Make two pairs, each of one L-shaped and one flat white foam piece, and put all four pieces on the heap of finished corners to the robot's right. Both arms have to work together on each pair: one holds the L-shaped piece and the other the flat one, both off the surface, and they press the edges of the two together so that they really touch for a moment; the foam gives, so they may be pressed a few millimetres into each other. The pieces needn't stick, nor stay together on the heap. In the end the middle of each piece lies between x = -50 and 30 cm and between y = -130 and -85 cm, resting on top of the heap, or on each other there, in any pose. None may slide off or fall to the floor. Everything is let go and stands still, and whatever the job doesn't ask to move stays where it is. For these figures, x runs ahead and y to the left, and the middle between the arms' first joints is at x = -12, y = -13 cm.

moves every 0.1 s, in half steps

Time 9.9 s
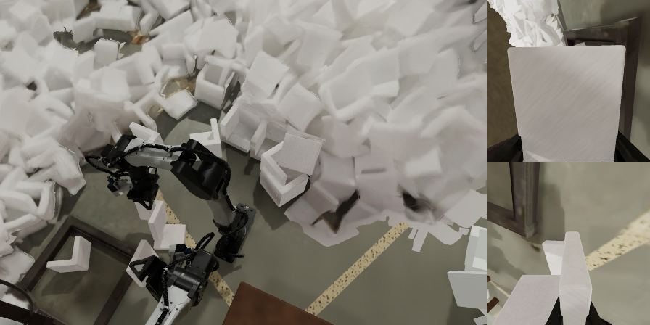C561 R424753349503593464518535592015 L429738297414537536523590463080

R509480467491506500490 L494492531488502516490
R509484475491504500490 L495492523492500511490
R509484479492504502490 L493492516496500509490
R510484481492502502490 L492492514495500507490
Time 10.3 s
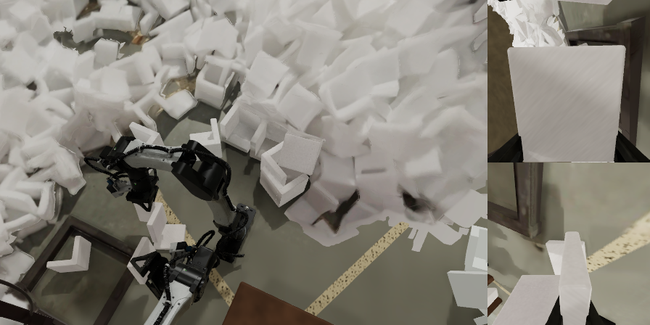C561 R424753347503593464519535592015 L429738299414535536520590461080

R510484481492502502490 L493494513495500507490
R510484481492502502490 L493494513497500506490
R509488484494502501490 L495494512
R505494488 L498496508
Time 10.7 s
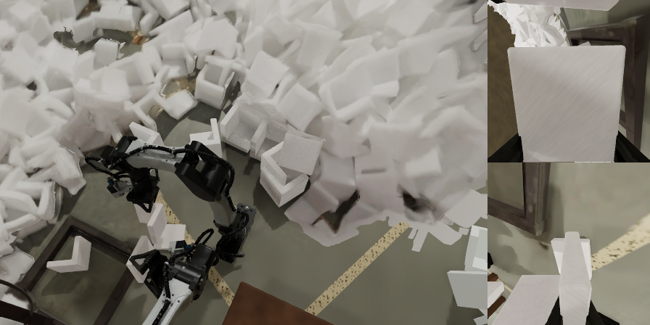C561 R425751346502592462519537591015 L428737300413534535518589459080

R502498492 L498498505
hold
hold
hold
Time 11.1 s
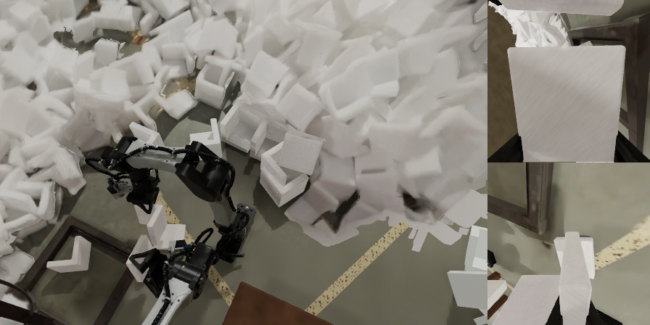C561 R425751345502592460520538590015 L428737300413533535517589458080

hold
R498504501 L502504504
R496504497 L501506506
R496506493 L499512507
R496508489 L499514507500498500490
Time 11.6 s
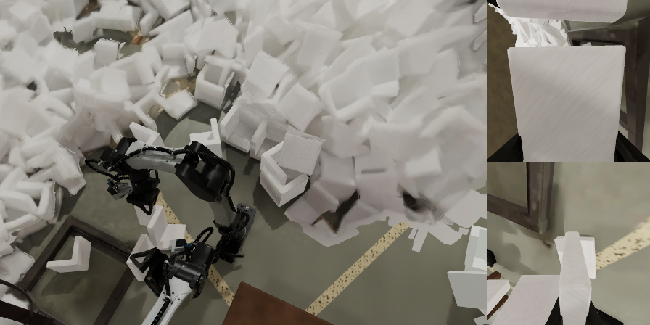C561 R425751344503592460520538590015 L428738301413533535517590459080

R495504487 L500516509
R492500486 L502514512
R487494489 L502508515
R486492492501502506490 L502504517
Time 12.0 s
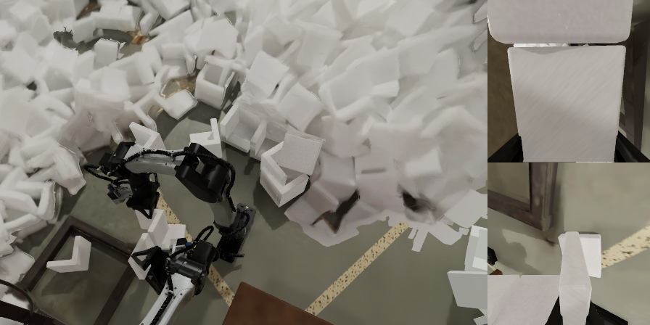C561 R426752341505591460520538590015 L428740303412533534517589458080

R485494494501502506490 L502502512
R486494496501502506490 L503502510
R486494499501500506490 L502502508
R487494498501500506490 L504500507
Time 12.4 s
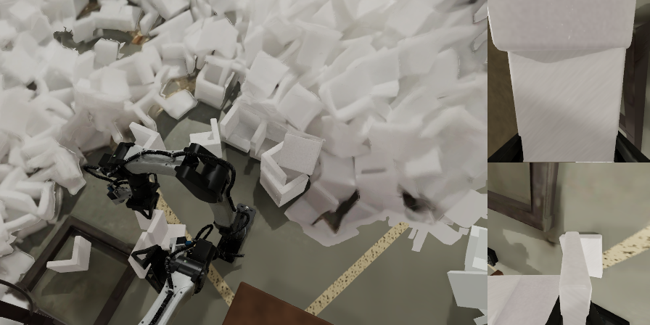C561 R426752341505592460521538590015 L427740303412533534517589458080

R487494498501500506490 L504500507
R487494498501500506490 L504500507
R487494498501500506490 L504502507
R487494498501500506490 L504500507
R489494497 L505500504
R491494496 L505500504
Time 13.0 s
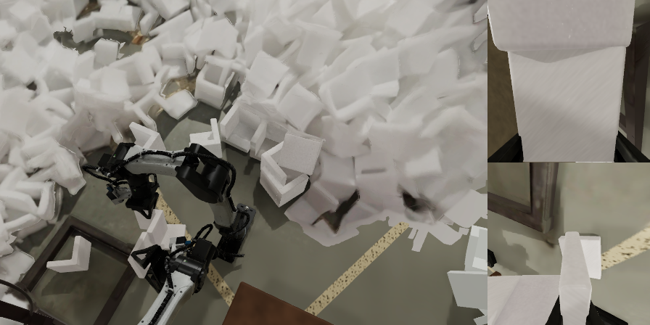C561 R425752341504592461520537591015 L427741303412533534517589458080

R491494496 L505500504
R493496495 L503500505
R495496496 L503500505
R495496496 L502500504
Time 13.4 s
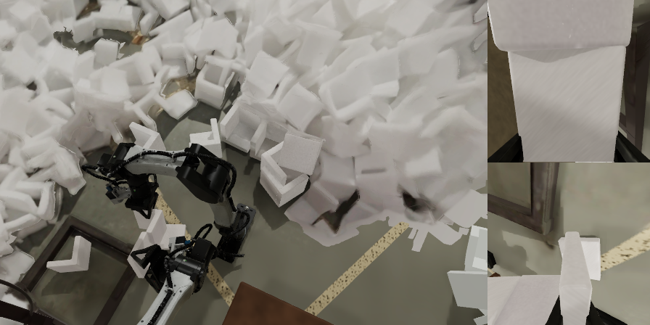C561 R425752341503592462520537591015 L427740303412533533517589458080

R495496496 L504500503
R497496495 L504500503
R497496495 L504500503
R497496495 L504500503
R497496495 L504500503
R497496495 L504500503
R497496495 L504500503
R502496508498498501490 L504500495502500495490
R507494521498494501490 L505500488501498490490
R512488555499508503490 L513514507511494471490
R519484588504522503490 L518530524522492453490
R536468619511550508490 L524550551529490436490
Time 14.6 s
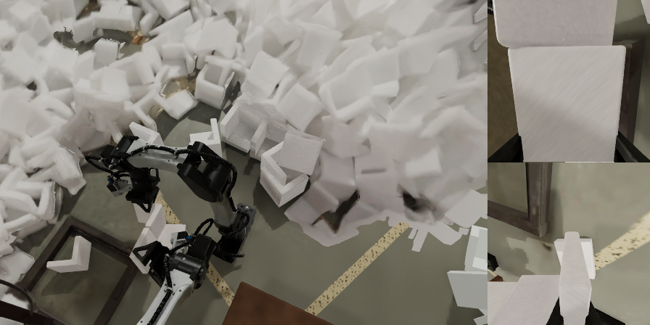C561 R425749348498592461526538589015 L429741307415540535527590465079

R549454635519568514490 L526564572531490428490
R568440640529580520490 L524564589531490428490
R581442638536586519490 L527568599528496430490
R587454637539586517490 L530562604528502434490
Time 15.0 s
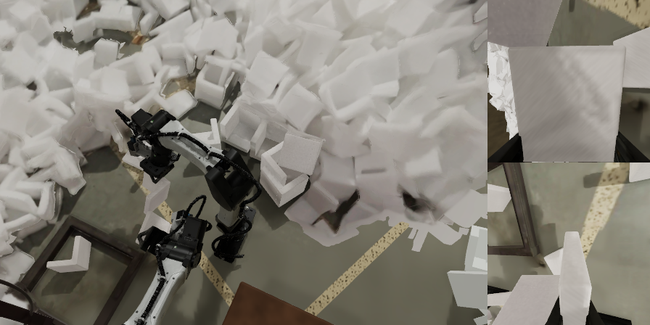C561 R433735367468592479555536576015 L432746323429557541556581484079

R591464640543586515490 L533554610530506433490
R591464653555582513490 L532538615533510436490
R591458669566580512490 L531524618537512439490
R592448682576574506490 L528510621539516442490
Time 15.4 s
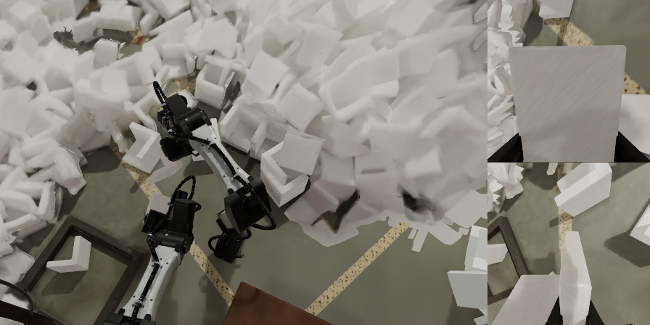C561 R444726381453588509574534558015 L434750338444565551574567495079

R592440691581570501490 L527500624541520446490
R595432697583566493490 L526488625543524449490
R598424697583564489490 L523476624545526453490
R607416694578566484490 L519462622548530455490
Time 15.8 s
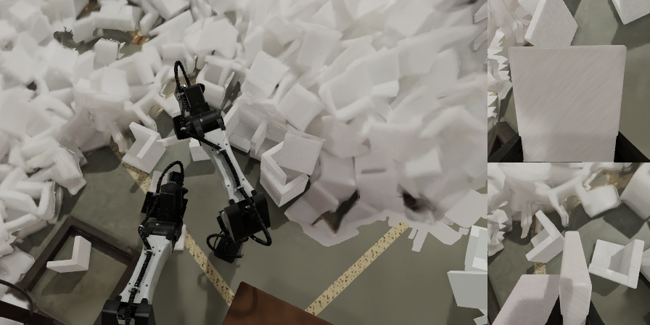C561 R453715402455575548587523544015 L435749357463563568587550502079

R617408691575568484490 L517450621552534458490
R631402688571572484490 L511436615555538463490
R643394684569576485490 L510422613559542465490
R658386675567580488490 L509408603562546472490
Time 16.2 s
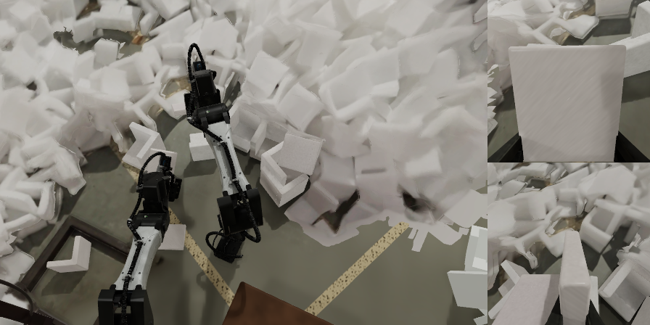C561 R467704426474558577597512523015 L433740376483546587594533502079

R670382664565582489490 L507396595564550476490
R684388652561586491490 L503386576569554485490
R694392640560588492490 L499376564572558490490
R704402625556588494490 L494370540576562501490
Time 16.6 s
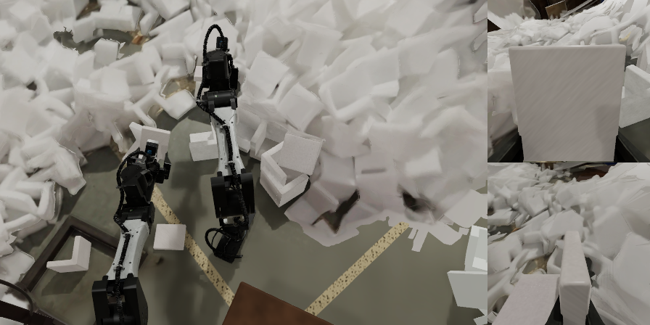C561 R486693445500541591599511495015 L429726389502517599596527493079

R713406613557590496490 L494366522581564510490
R718422601554588495490 L491372489583568523490
R718434592553586496490 L492380465585570533490
R698460582545576495490 L491406434582568549490
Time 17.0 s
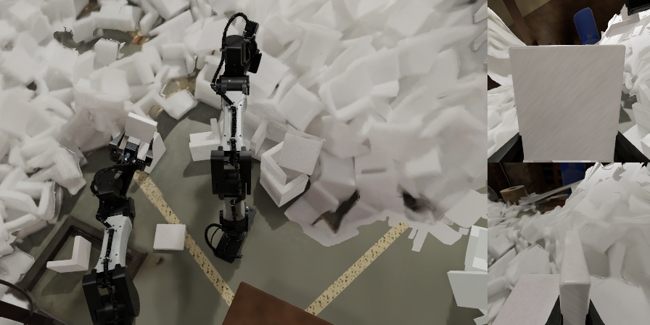C561 R509687461528525593593516468015 L422709390527479594590540483079

R679480572540570494490 L493428413579566561490
R645502559532558492490 L490466398570558569490
R621514550527550492490 L487496398560550572490
R600518536523542492490 L488524408543538565490
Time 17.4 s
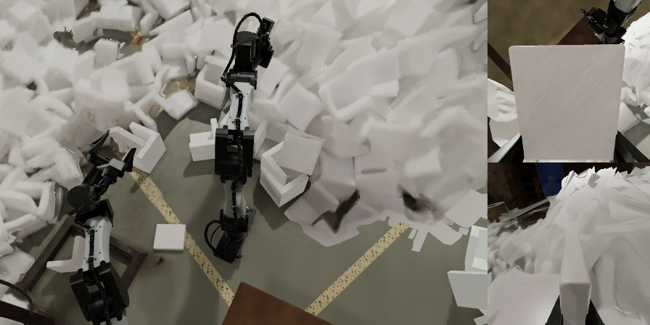C561 R520693472540519590588520456015 L415701378555460573570570486079

R591516528520538491490 L490540423531528556490
R582514516518536490490 L493542447515520540490
R579518511515536490490 L494540464507514528490
R575524504511534491490 L497536481497510515490
